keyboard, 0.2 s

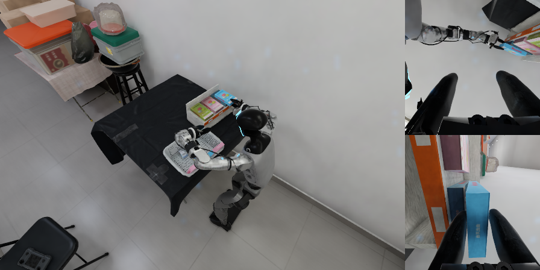R 220 1018 1136, -78 2 63, -2 -100 0, 28. L 19 859 731, 77 28 57, -63 43 64, 57. Camera 1172, 0 78 62, 100 0 0

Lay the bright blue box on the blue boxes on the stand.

R> a1 r1 w1 z12
